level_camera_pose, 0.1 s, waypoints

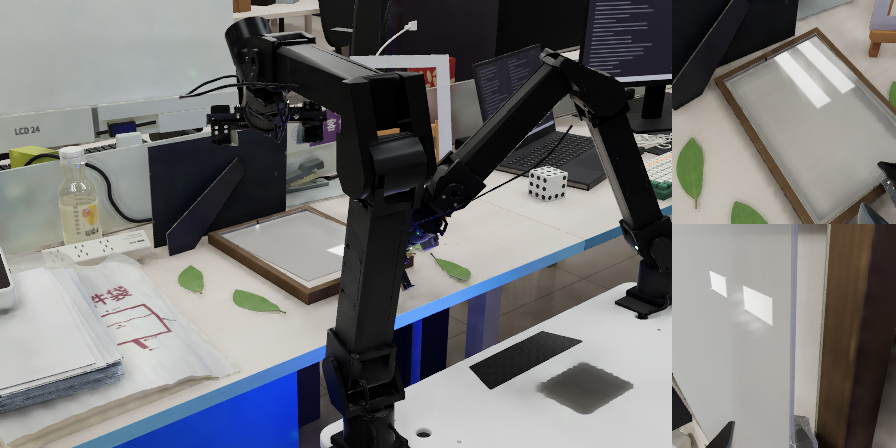R 43 583 1254, -49 62 61, 39 78 -48, 24. L -103 354 1171, -8 64 76, 99 0 10, 88. Camera 627, 0 39 92, 100 0 0
R511646563451562561539578452024 L474589543492564576599500510088

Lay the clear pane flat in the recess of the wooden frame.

R514641562451561562538579452024
